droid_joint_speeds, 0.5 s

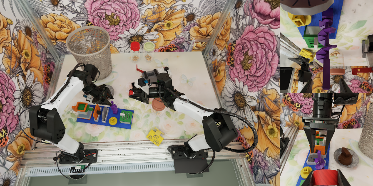R joints 31 82 46 15 -52 -16, 261 2 227, 10 97 -22, 99 -10 0, 34. L joints -17 93 77 -70 37 -97, 255 124 167, -12 -59 -80, 98 -19 0, 40. Camera -155 -19 937, 51 -2 -86, -4 -100 0

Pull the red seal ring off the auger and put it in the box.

[0.00, 0.00, 0.00, 0.00, 0.00, 0.00, 1.00, 0.07, -0.32, -0.14, 0.47, 0.39, 0.40, 0.43]
